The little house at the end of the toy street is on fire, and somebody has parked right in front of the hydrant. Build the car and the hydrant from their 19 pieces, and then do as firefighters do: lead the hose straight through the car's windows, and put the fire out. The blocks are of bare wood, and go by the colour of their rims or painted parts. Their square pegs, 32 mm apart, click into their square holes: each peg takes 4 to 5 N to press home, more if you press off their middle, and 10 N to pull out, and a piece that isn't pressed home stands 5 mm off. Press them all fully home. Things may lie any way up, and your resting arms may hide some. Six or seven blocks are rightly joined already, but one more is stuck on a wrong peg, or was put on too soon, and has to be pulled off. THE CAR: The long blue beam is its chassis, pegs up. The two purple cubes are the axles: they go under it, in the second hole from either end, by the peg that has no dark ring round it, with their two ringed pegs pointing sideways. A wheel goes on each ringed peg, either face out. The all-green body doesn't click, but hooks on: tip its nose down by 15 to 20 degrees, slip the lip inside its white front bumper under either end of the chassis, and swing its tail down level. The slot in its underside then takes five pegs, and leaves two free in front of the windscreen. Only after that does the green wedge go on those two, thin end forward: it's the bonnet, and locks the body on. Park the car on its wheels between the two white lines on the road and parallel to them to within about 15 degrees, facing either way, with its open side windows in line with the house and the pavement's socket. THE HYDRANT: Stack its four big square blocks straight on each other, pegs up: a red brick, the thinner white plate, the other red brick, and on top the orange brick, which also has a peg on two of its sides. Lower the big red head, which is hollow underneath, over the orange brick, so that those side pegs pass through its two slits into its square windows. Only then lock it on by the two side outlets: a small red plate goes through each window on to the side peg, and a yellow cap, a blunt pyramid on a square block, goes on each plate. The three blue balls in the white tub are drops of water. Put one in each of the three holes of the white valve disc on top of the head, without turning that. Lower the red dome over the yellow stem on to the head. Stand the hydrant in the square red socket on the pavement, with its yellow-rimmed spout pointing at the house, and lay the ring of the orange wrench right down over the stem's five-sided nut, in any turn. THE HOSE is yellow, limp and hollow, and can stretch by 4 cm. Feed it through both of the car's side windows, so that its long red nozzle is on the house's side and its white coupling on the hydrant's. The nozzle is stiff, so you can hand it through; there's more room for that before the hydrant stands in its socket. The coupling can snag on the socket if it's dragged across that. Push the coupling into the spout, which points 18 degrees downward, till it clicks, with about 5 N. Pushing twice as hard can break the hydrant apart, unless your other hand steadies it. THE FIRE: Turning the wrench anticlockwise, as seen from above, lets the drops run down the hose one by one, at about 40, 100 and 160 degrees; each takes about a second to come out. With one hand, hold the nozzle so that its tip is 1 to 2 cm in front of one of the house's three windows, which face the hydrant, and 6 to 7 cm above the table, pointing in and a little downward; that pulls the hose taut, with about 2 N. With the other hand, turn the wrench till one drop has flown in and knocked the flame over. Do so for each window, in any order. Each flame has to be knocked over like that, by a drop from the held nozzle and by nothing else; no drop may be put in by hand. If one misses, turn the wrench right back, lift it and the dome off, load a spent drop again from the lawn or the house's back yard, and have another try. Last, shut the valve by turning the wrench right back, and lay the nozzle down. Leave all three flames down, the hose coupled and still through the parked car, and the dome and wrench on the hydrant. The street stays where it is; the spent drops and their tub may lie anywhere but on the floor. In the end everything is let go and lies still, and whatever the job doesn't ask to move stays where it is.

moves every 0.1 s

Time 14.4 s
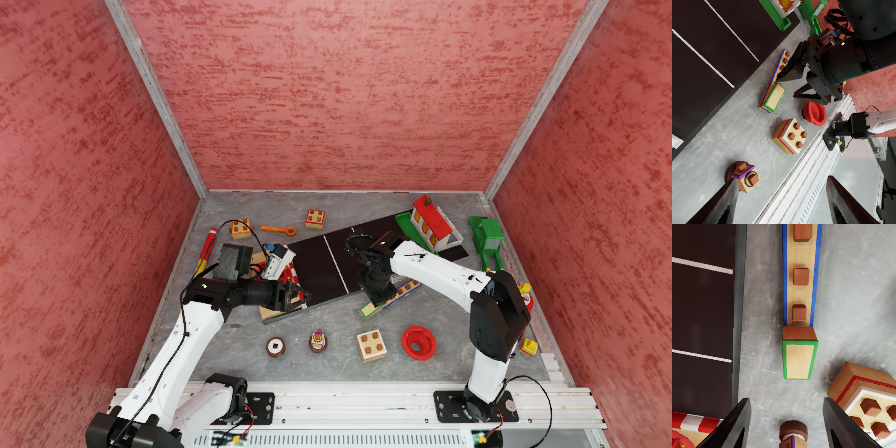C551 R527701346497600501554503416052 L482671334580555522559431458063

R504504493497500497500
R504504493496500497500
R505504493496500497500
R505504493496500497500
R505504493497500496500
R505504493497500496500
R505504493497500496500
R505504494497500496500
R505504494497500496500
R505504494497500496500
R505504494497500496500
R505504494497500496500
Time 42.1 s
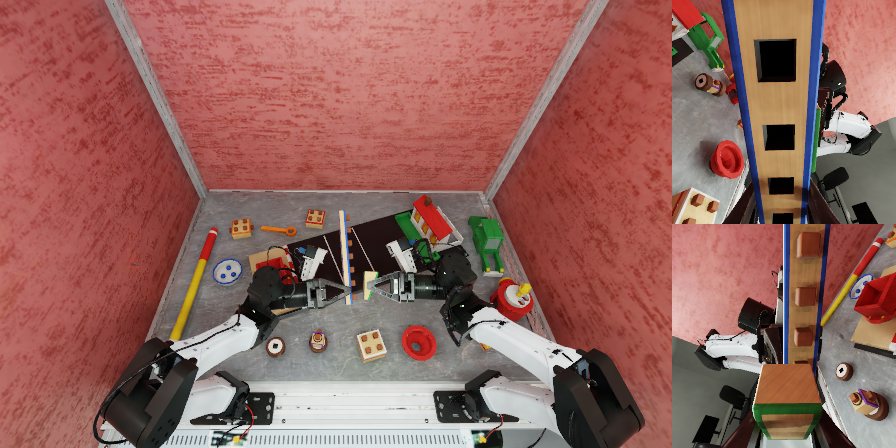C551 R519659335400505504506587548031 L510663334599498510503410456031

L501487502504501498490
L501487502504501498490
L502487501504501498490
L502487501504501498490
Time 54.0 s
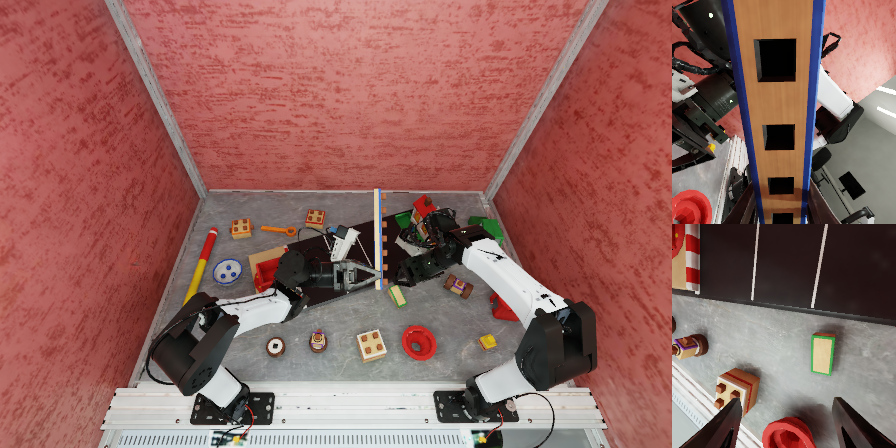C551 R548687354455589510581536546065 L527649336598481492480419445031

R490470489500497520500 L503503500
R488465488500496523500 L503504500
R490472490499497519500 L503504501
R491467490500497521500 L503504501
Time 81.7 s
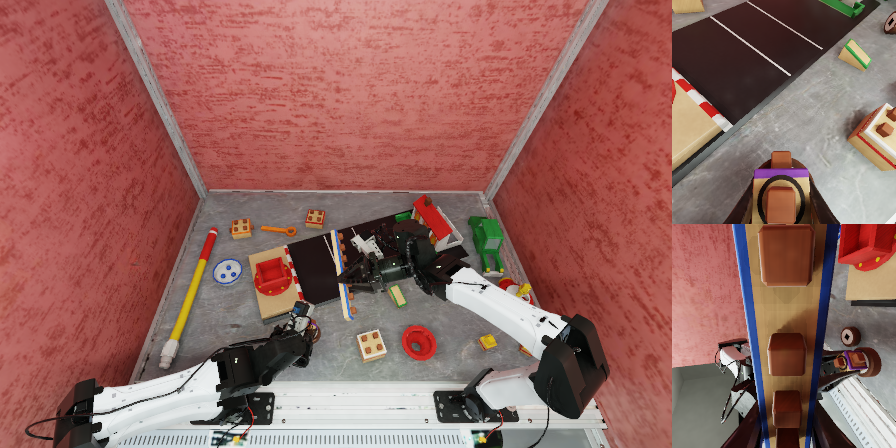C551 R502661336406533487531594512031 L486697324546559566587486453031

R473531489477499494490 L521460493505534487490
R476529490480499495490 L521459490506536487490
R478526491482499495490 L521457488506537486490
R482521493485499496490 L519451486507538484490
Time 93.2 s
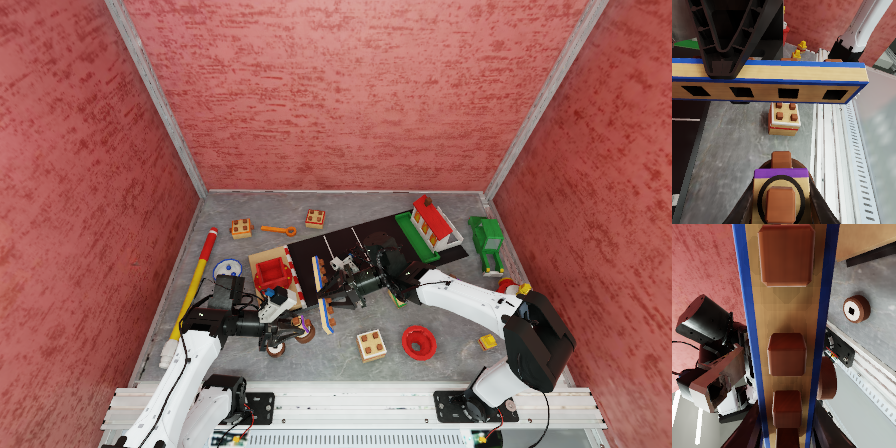C551 R492672331410534475539591485031 L482679317592538510522472406031

L504484500505502495490
L503483500505502495490
L503484501505502495490
L503485501504502495490
L503485501504502495490
L503485500504502495490
L503485500504502495490
L504484500504502495490
L504485500504502495490
L503485501504502495490
L503485501505503495490
L503485501505503495490
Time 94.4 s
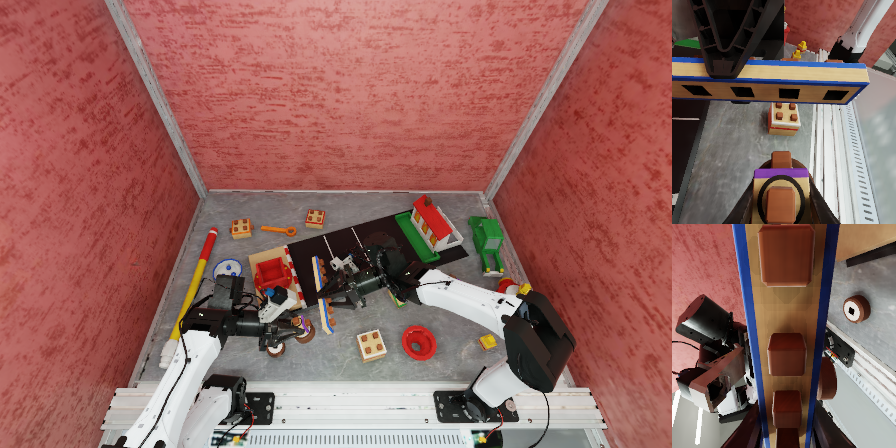C551 R492672331410534475539591485031 L482679317592538510522471407031

L504484500505503495490
L504484500505503495490
L499482501505503495490
L494481502504504494490
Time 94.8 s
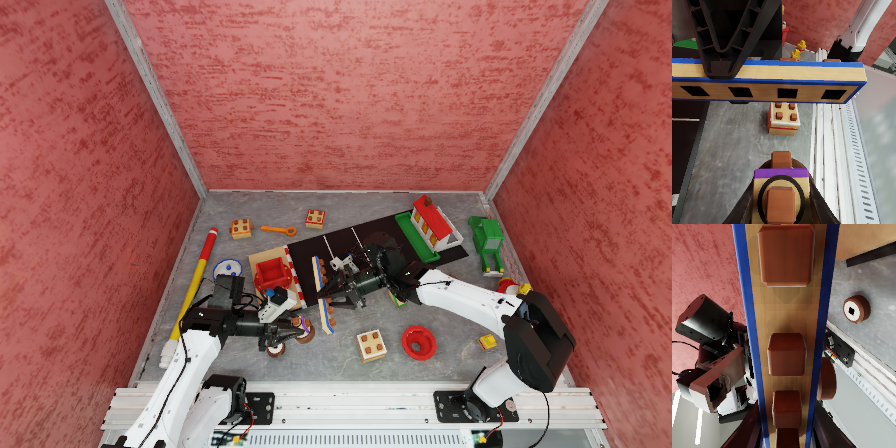C551 R492672331410534475539591485031 L482679317592539509521472406031

L501479503505504494490
L509479501505504494490
L514480498506504494490
L512480500506502494490
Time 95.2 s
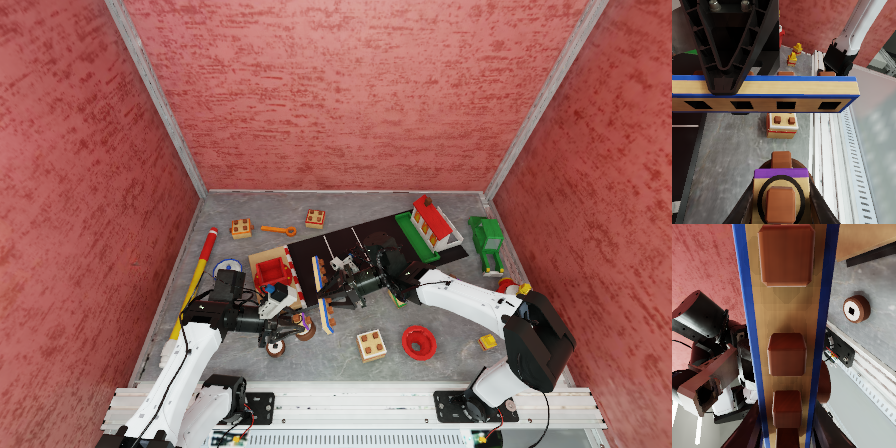C551 R492672331410534475539591485031 L483676318593537507518473406031

L508485503503500495490
L508489503502500496490
L509490503502500497490
L507491503503501497490
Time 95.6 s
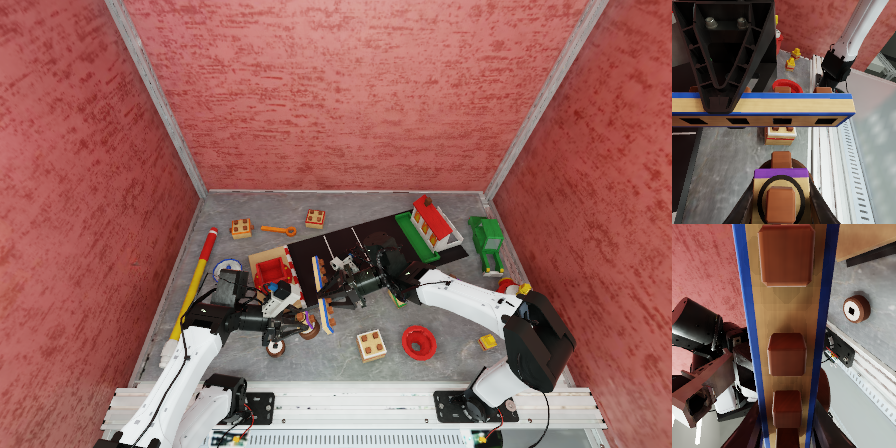C551 R492672331410534475539591485031 L485675318593536507518472406031

L506490504503500497490
L506491504503500497490
L506491503504500498490
L506491502504500498490
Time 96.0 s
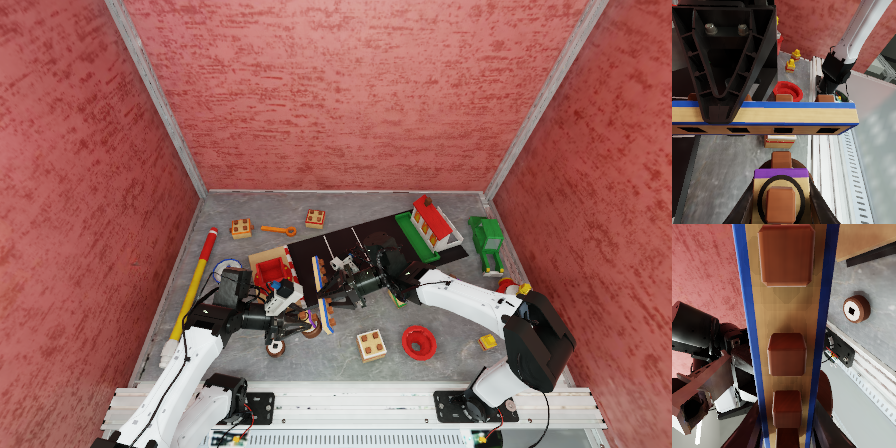C551 R492672331410534475539591485031 L487674319593536507518471406031

L504491502504500498490
L503492502504500497490
L502493502504501497490
L502493501504501497490
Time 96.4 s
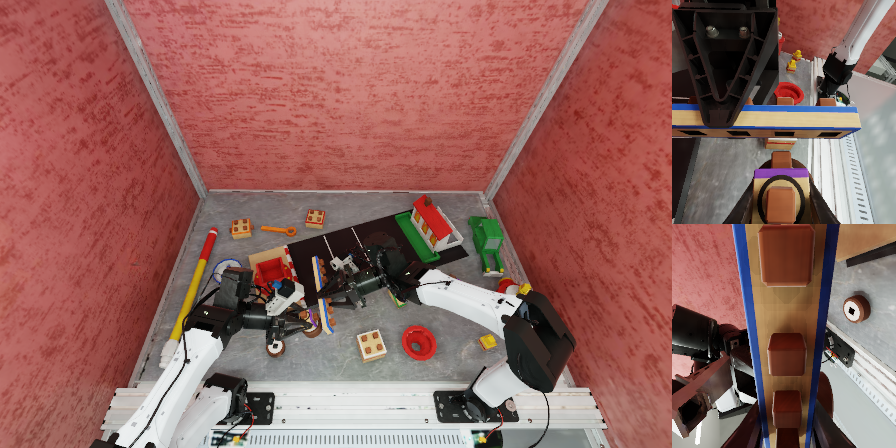C551 R492672331410534475539591485031 L487674319593536507519471406031

L502492501504501497490
L502492501504501497490
L502492501504501497490
L502493501504501498490
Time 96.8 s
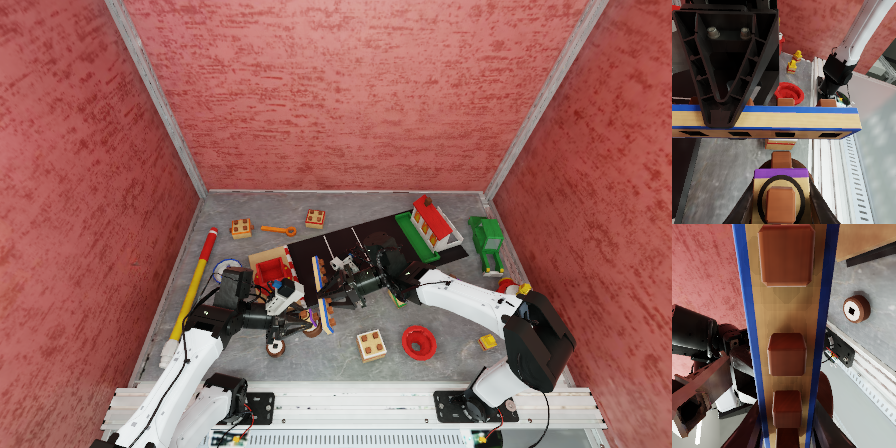C551 R492672331410534475539591485031 L487674319593536508519471406031

L502493501504501498490
L502493500505501498490
L502492500504501497490
L502492500504502497490
L502492501504502497490
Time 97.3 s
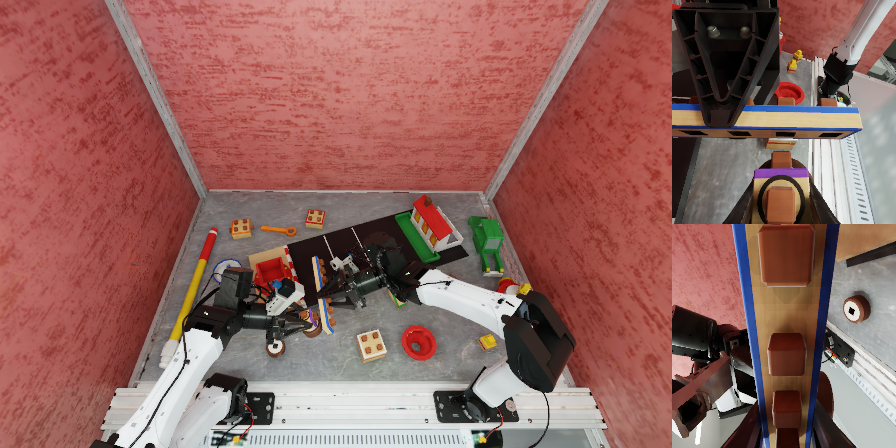C551 R492672331410534475539591485031 L487674319593536508519471406031

L502492501504502497490
L502492500504502497490
L502491500505502497490
L502491500505502497490
L502491500505502497490
L501491500505502497490
L501491500505502497490
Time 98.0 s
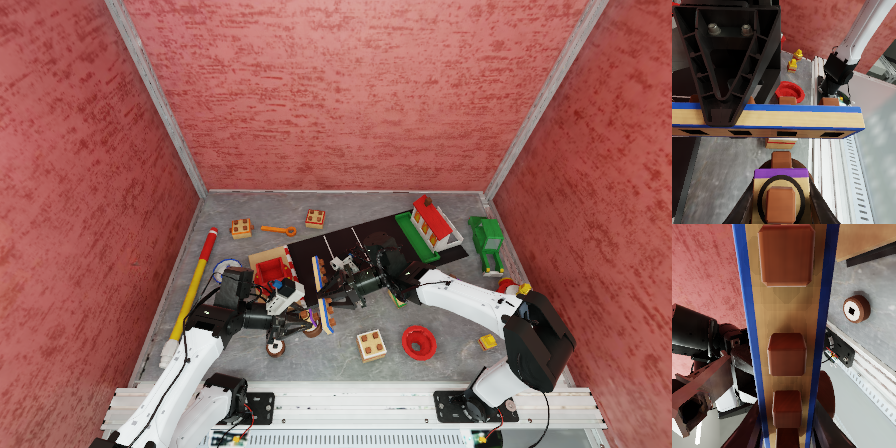C551 R492672331410534475539591485031 L487674320593536508519471406031

L502491500505502497490
L502491499504502497490
L502491499504502497490
L502491500504501497490
L502491499504501497490
L496493498504501497490
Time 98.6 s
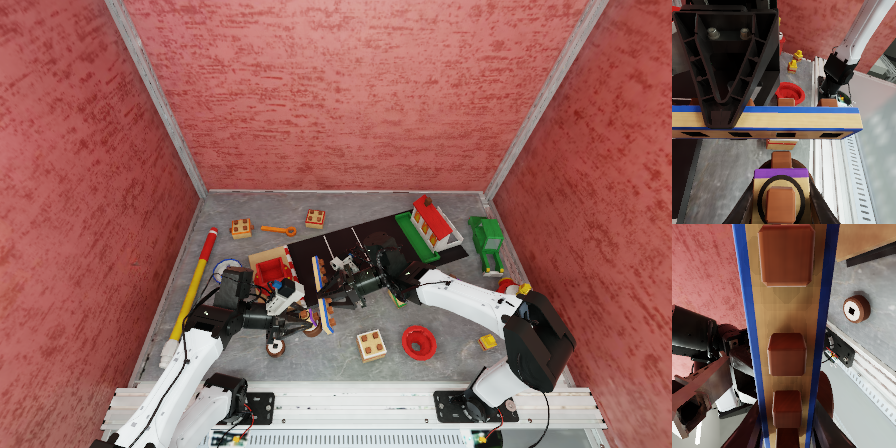C551 R492672331410534475539591485031 L487674320593536508519472406031

L491495498503501497490
L490496497502502497490
L494494495502503497490
L498491494503504497490
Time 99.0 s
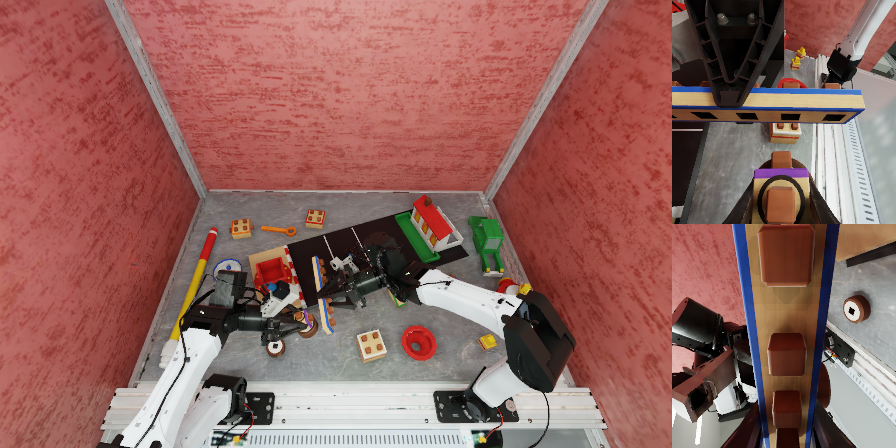C551 R492672331410534475539591485031 L484676319592537509520472406031

L502488496503504496490
L504486498504503496490
L507484499504502496490
L509483500504502496490
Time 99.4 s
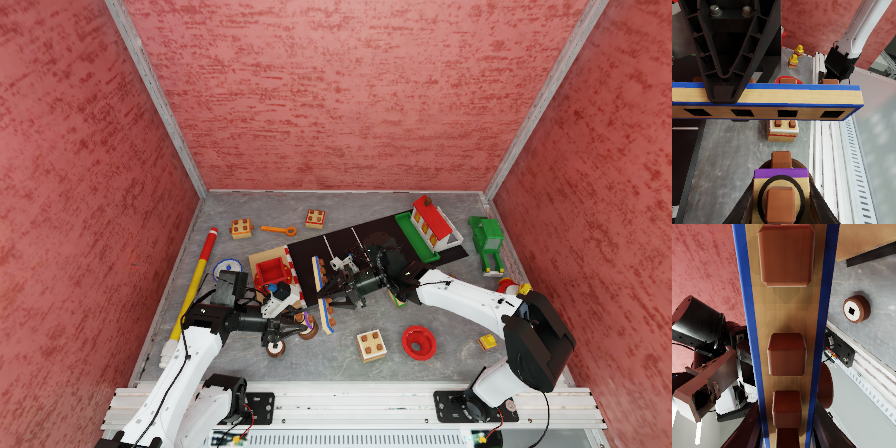C551 R492672331410534475539591485031 L485676318593537508519472406031

L508484501504502496490
L506486504503500497490
L506488505503500497490
L506488504503500497490
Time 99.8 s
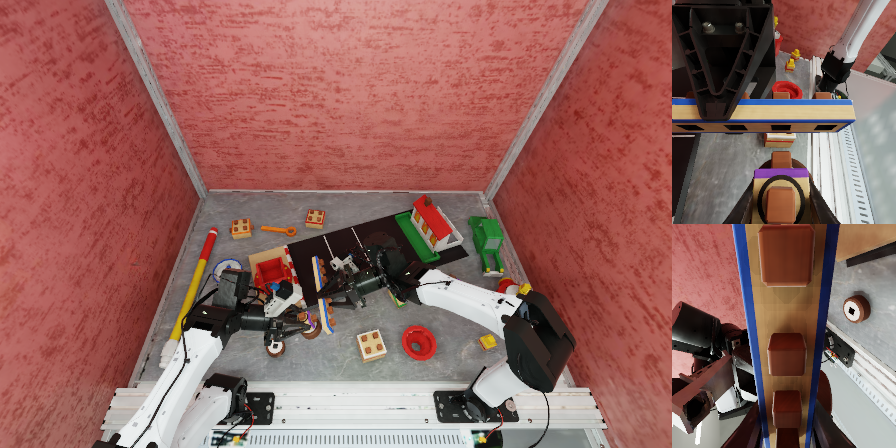C551 R492672331410534475539591485031 L486674318593536507518472406031

L505489504503500498490
L503491503503500498490
L502492503503500498490
L502492502504500498490
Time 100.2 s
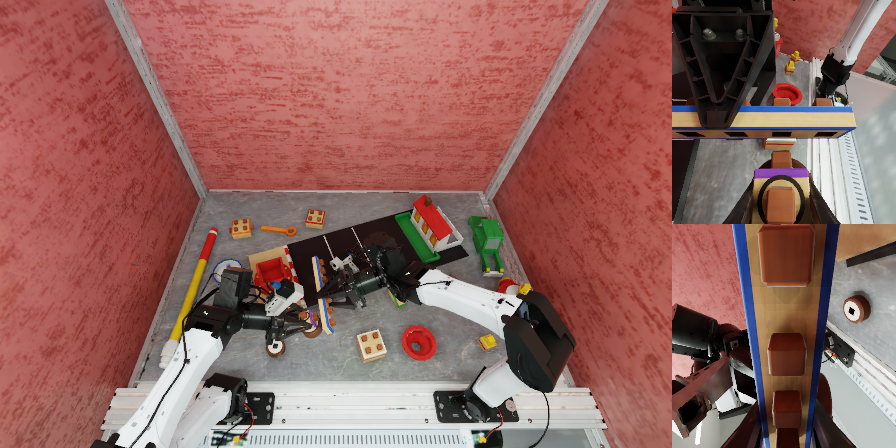C551 R492672331410534475539591485031 L487674319593535507518472406031

L502492502504500498490
L502492502504500499490
L501493501503500499490
L501494501
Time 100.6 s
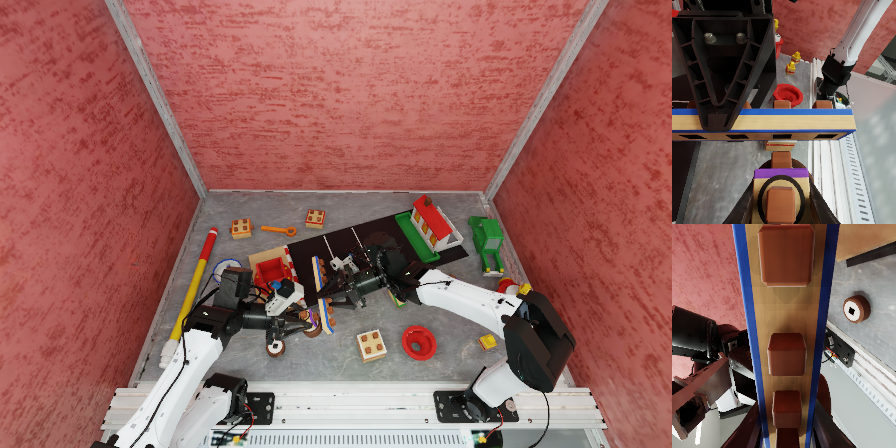C551 R492672331410534475539591485031 L487673319593535507518472406031

L501494501503500498490
L501493501503501498490
L501493501503501498490
L501494501
L502494501
L502494501
L501494501503501498490
L501494501
L501493501503501498490
L502493500503501498490
L501494501503501498490
L501494501503501498490
L501493501503501498490
L502493500503501498490
L502494500503501498490
L501494501502501498490
L501494501503501498490
L501494501
L502492500503501498490
L502492501503501498490
L503491501503501498490
L503491502503501498490
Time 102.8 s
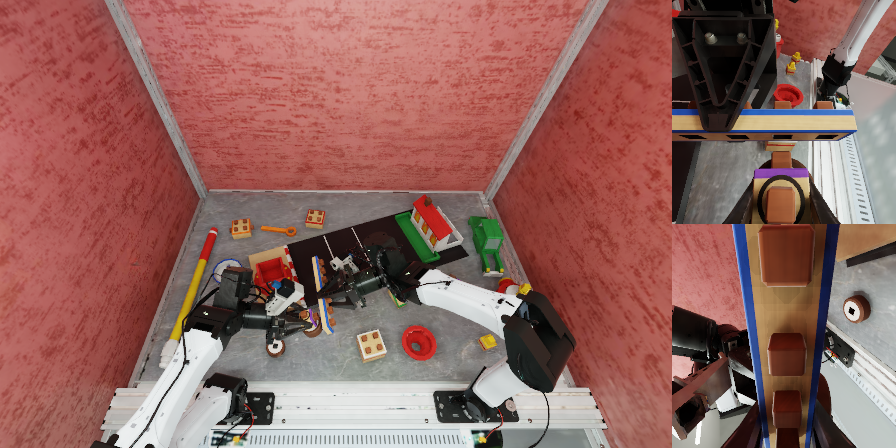C551 R492672331410534475539591485031 L487673319593535507518472406031

L504491502503501498490
L504491503503500499490
L504491503503500499490
L503491503503500498490
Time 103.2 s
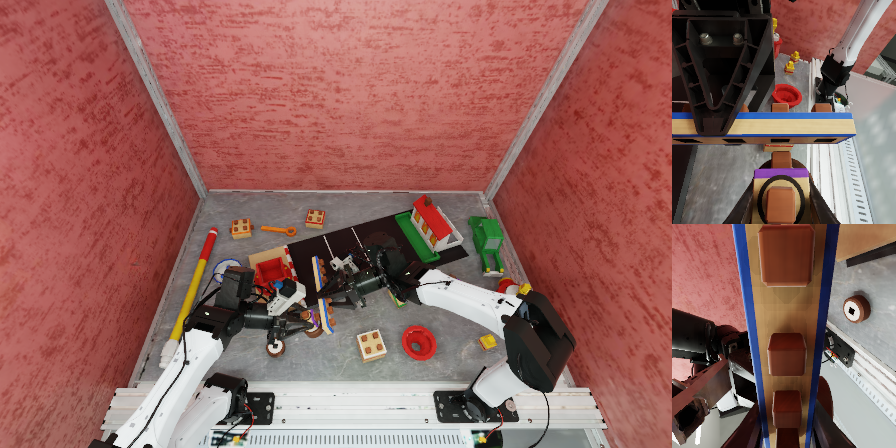C551 R492672331410534475539591485031 L488673319593535507517472406031

L503490504504500498490
L503490503504500498490
L504490503504500498490
L504489503504500498490
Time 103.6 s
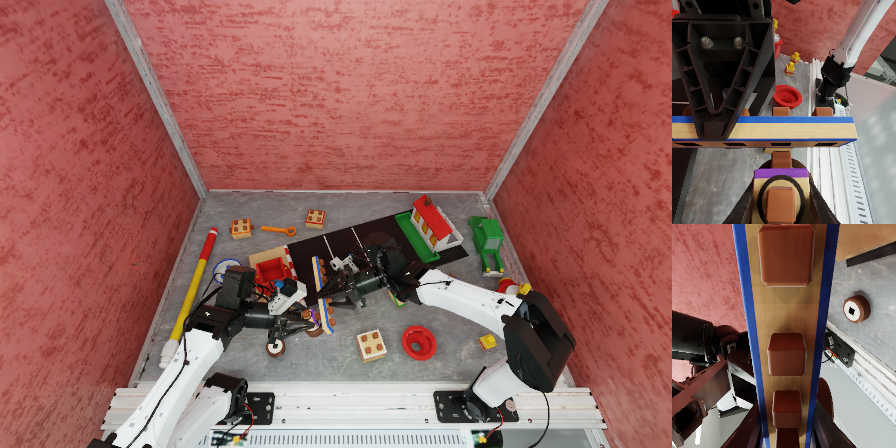C551 R492672331410534475539591485031 L489673319593535507518471406031

L504489503504500498490
L504489503504500498490
L504488503504500498490
L505488504504500498490
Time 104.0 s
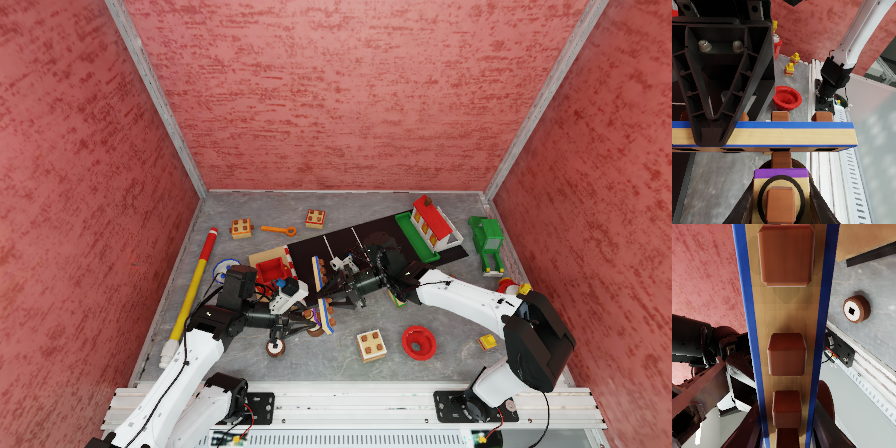C551 R492672331410534475539591485031 L490673319593535507518471406031

L504489504504500498490
L503490504505500498490
L503490504505500498490
L503490504505500498490
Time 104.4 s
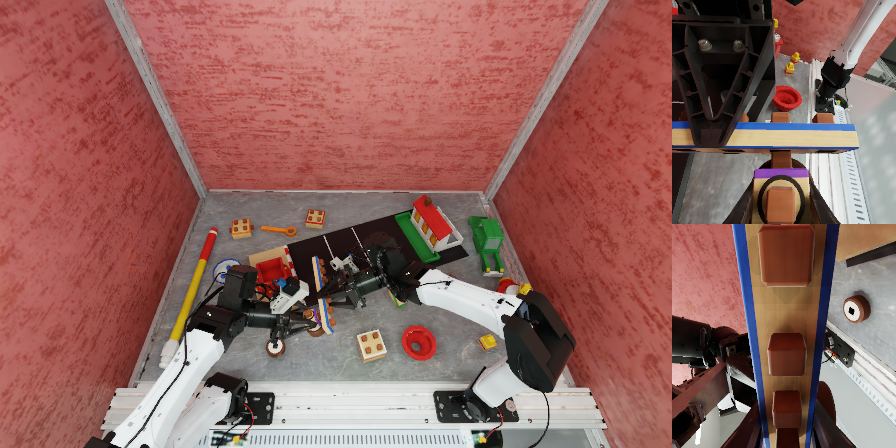C551 R492672331410534475539591485031 L490673319593536507518470406031

L503490504505500498490
L503490504506501498490
L503490504506501498490
L503490504506501498490
L503490504506501498490
L503490504506501498490
L503490504506501498490
L503489504506501497490
L503489504506501497490
L502490503505501497490
L502490503506501497490
L503490503506501497490
L503489503506501497490
L502490503505501497490
L502490503506501497490
L502490503506501497490
L503490503505501497490
L502490503505501497490
L502490503505501497490
L502490503506501497490
L502489503505501497490
L503490503505501497490
L503490503505501497490
L496492502506501497490
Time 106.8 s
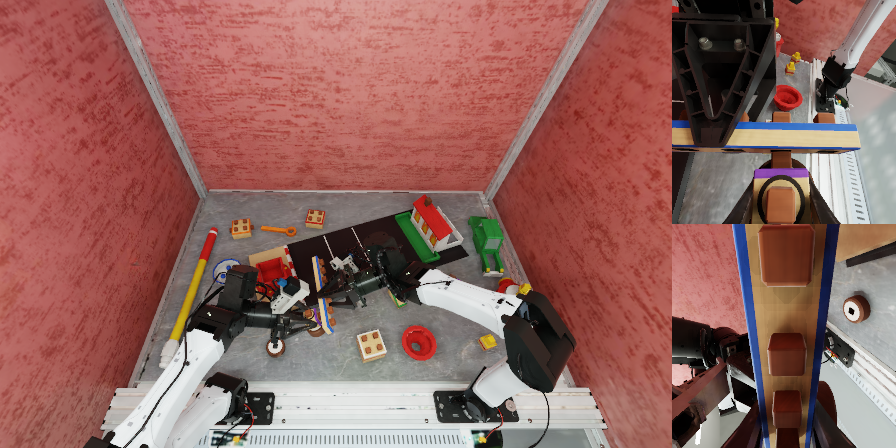C551 R492672331409534475539591485031 L490673319593536507519470406031

L490494500506501498490
L486496498505501498490
L486497494503502498490
R501500502 L489496492502504497490
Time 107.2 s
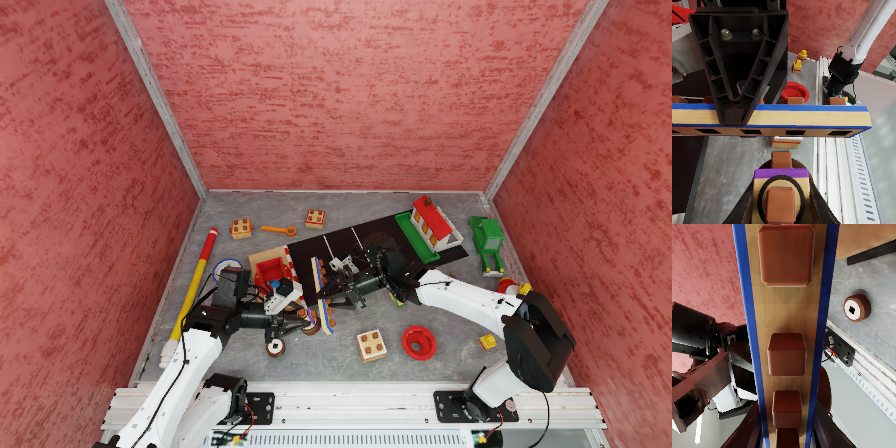C551 R491672330410534474539591485031 L486674320592537510521474406031

R501500502 L493494492502504497490
L496492493502504496490
L501490493502504496490
L503489495501503496490
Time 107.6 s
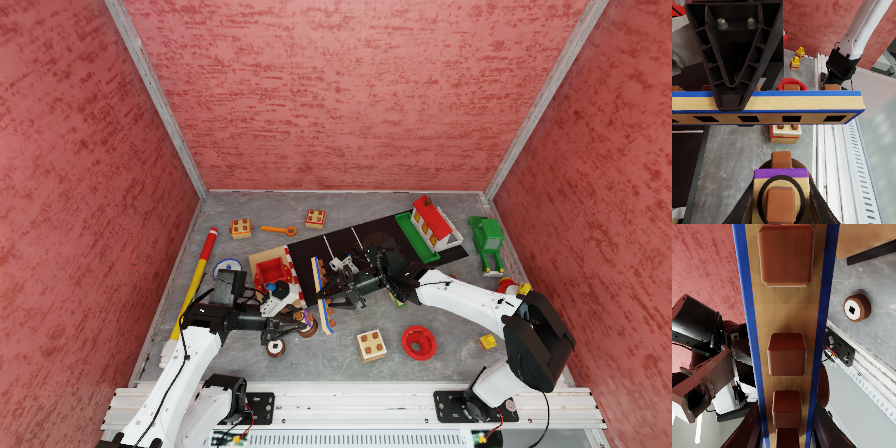C551 R491672330410534474539591485031 L484675319593537509520474405031

L506487497501503496490
L508486498501502496490
L508486499501502496490
L507487501502501497490
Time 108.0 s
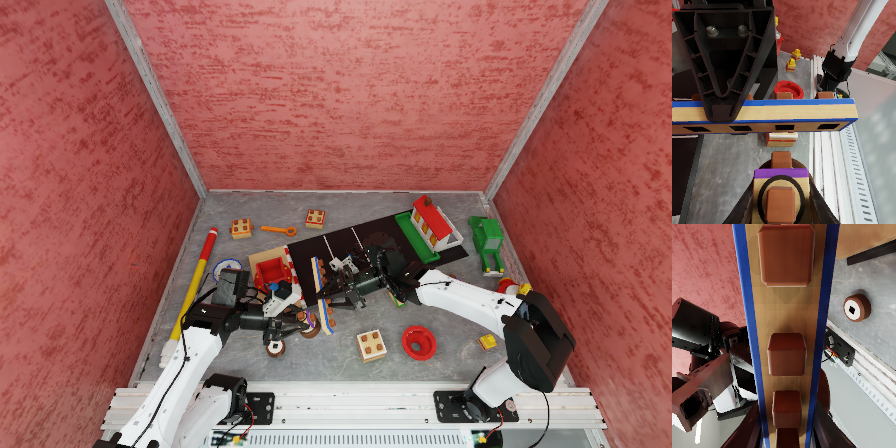C551 R491672330410534474539591485031 L486674319593536507517474405031

L504489502
L503490501
L502492501
L502492501
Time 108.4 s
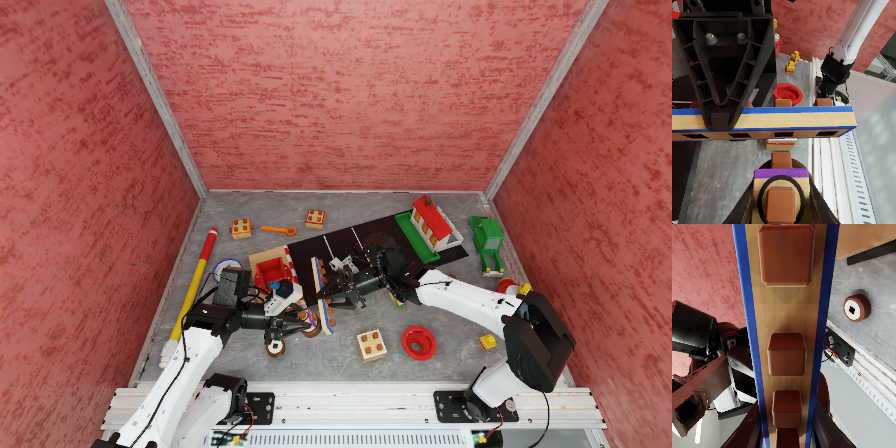C551 R491672330410534474539591485031 L487673319593535507517473405031

L501493501
L500493501
L500493501
L500493501
L500494501
L501494501
L501493500
L500494501
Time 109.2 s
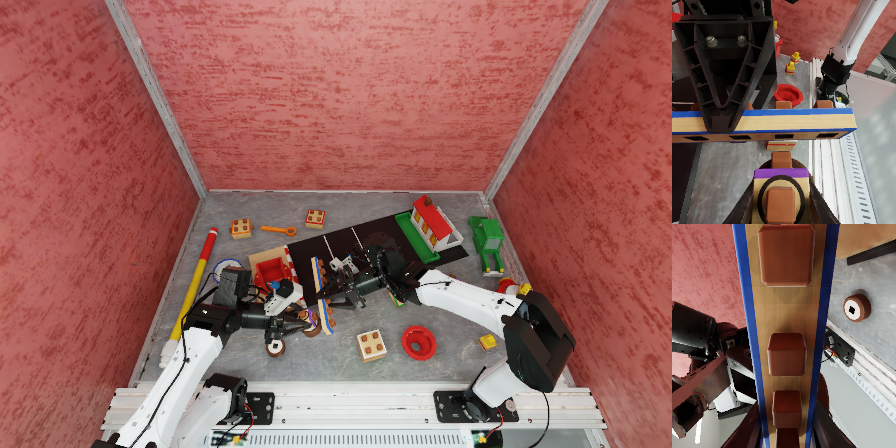C551 R491672330410534474539591485031 L487673319593535507517473405031

L500494500
L500494500
L500494500
L500494500
L500494500
L500494500
L500494500
L500494500
L500494500
L501494500
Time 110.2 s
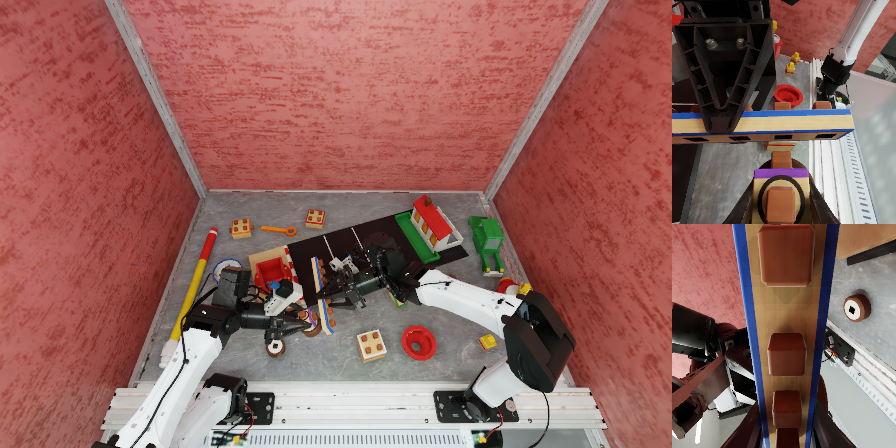C551 R491672330410534474539591485031 L487673319594535507517474405031

L501495500
L501496500
L500496501
L500496501
L500497501
L501497500
L501497500
L503498500
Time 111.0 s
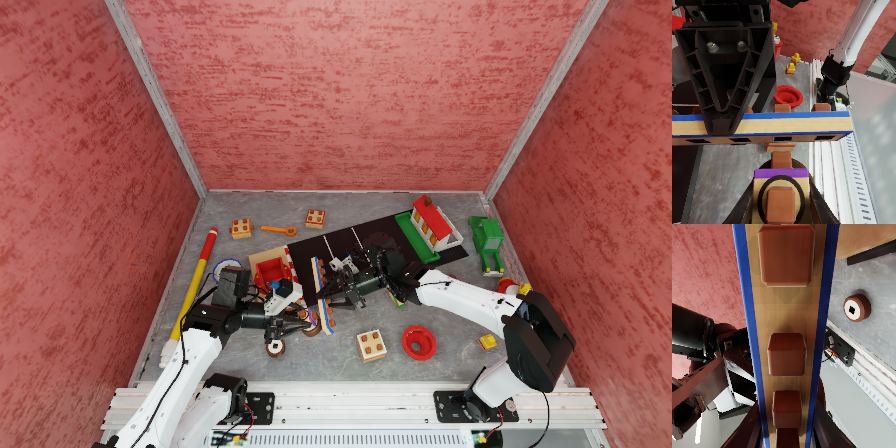C551 R491672330410534474539591485031 L487672319594534508517474405031

L504498500
L505498501
L504499502
L503501502
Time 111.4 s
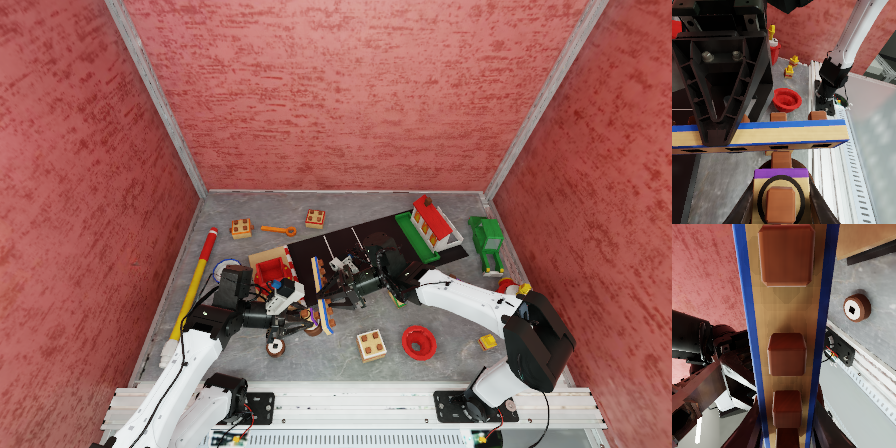C551 R491672330410534474539591485031 L488671319594534507516475405031

L502501502
L502502502
L502502502
L502502501
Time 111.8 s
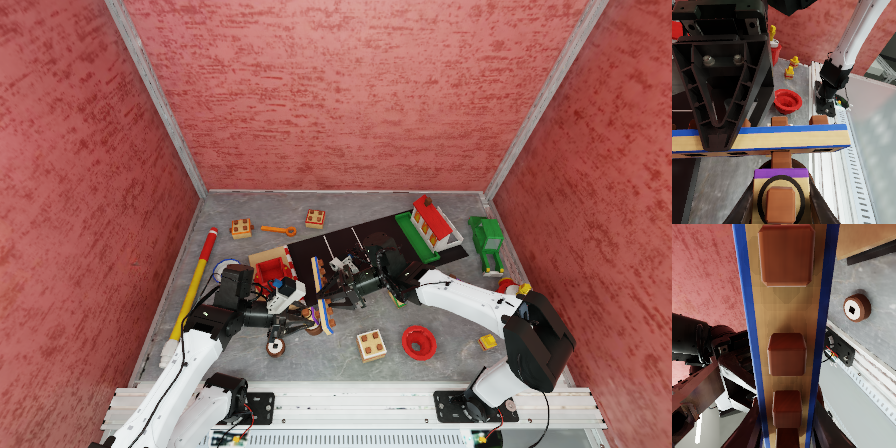C551 R491672330410534474539591485031 L489671319594534507516475405031

L502502501
L502501501
L503501501
L503500501
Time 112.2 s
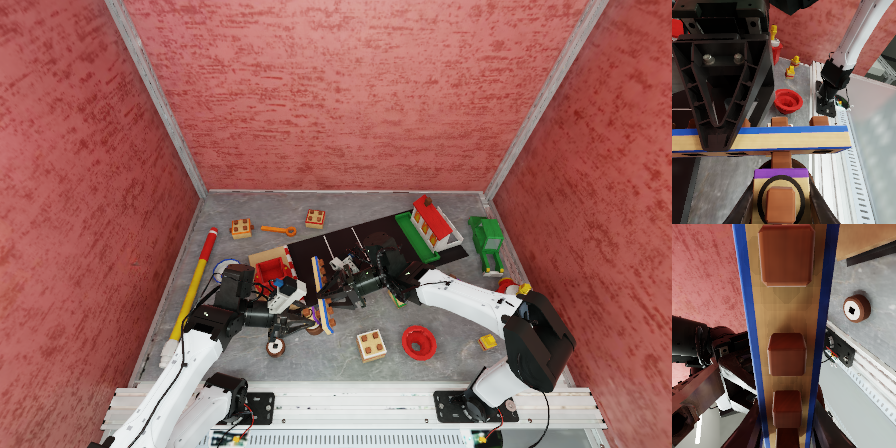C551 R492672331410534474539591485031 L489671320594534508517474405031

L504499501
L504498501
L505497501
L505498501
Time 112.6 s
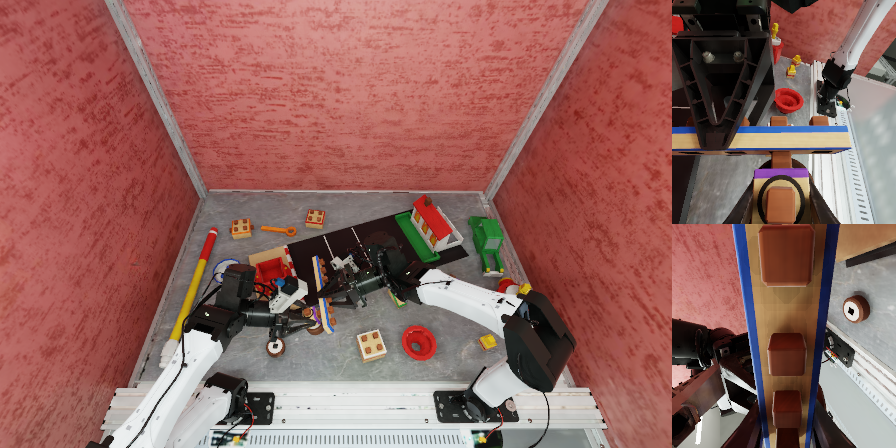C551 R492672331409534475539591485031 L490671320593535508518473405031

L505499502
R499500498 L504499501
R498500498 L504499501502501498490
R498500498 L504499501502501498490
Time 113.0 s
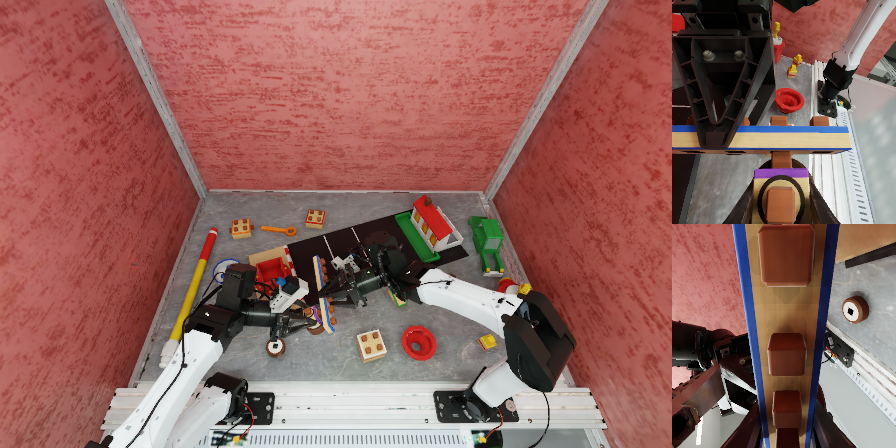C551 R492672331409534475538591485031 L490671320593536509519473406031

R498500497 L503499500502502498490
R498500497 L503499500503502498490
R498500497 L503499500503502498490
R498500497 L503499500502502498490
R498500497 L503499500502502498490
R498500497 L503499500502502498490
R498500497 L503499500503502498490
R498500498 L503499500503502498490
R498500498 L497501498503502498490
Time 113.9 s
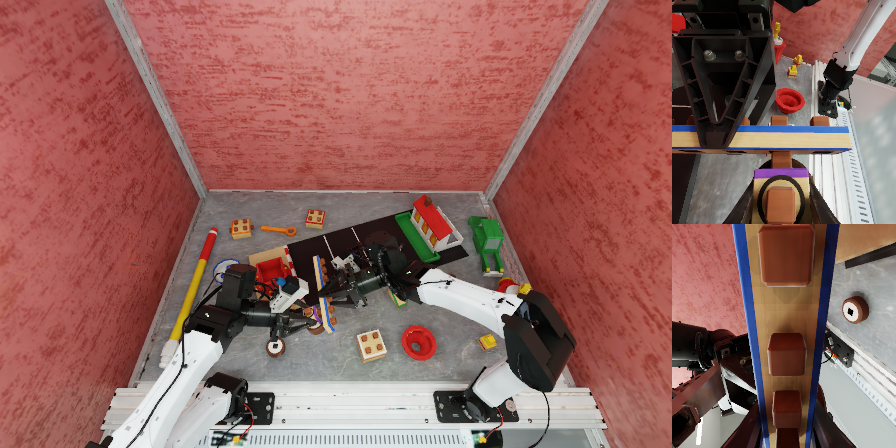C551 R492672331409534475538591485031 L490671320593535509519473406031

R498500497 L491503497503502498490
R498500497 L487505495502503498490
L486507493
R502501503 L488508491498503499490
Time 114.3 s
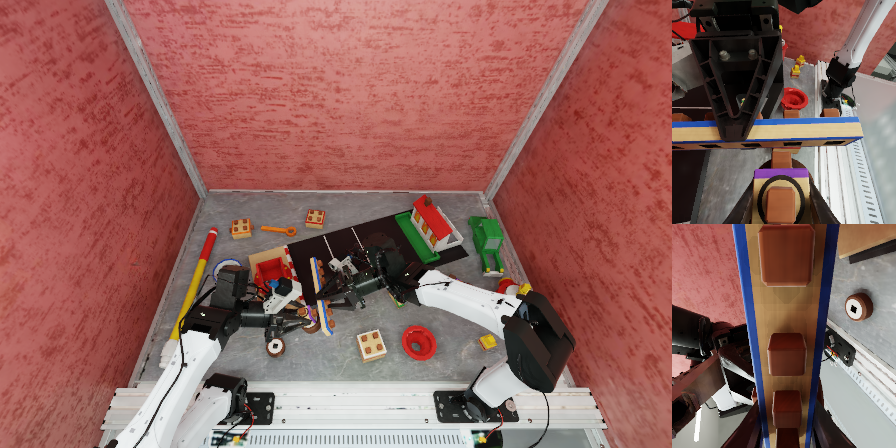C551 R491672330410534473538591486031 L486672320593534511519477405031

R503501504 L492504490498503499490
R503501504 L495502491498503499490
R503501503 L499499493499503499490
R503501503 L501497495
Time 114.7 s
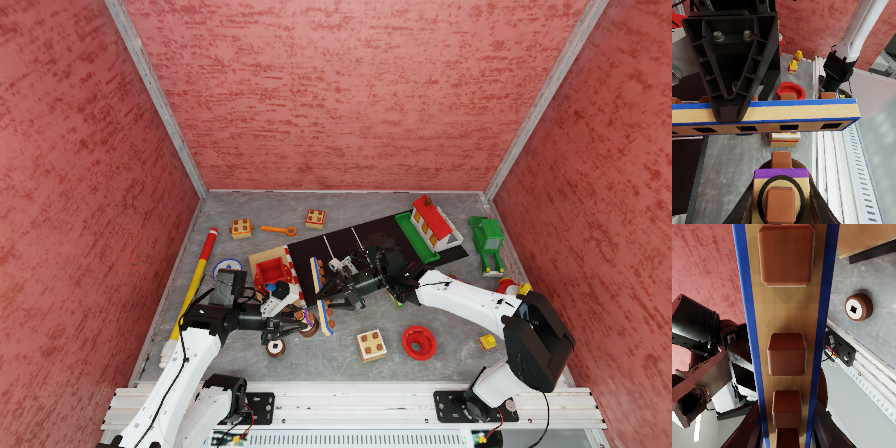C551 R491672330410534474538591486031 L485674319593535509518476405031

R502501503 L504495497
R503501503 L506494498
R502501503 L506493499
R503501503 L505494500
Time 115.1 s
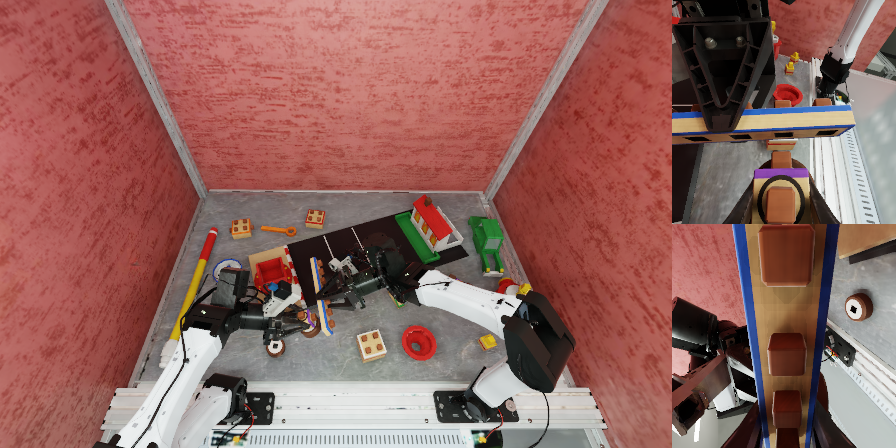C551 R491672330410534474538591486031 L486673319594534507516476404031

R502501503 L503496501
R503501503 L502498501
R503501503
R503501503
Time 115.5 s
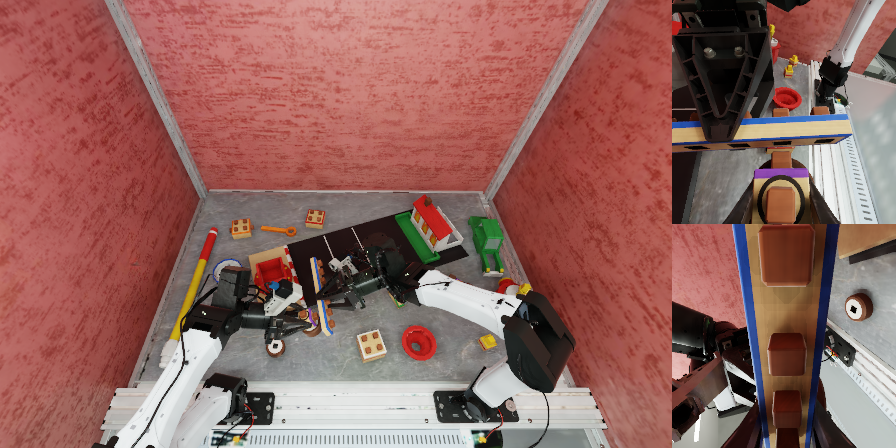C551 R491672330410534474538591486031 L487672319594533507516476404031

R502501503
R502501503
R502501502
R502501502
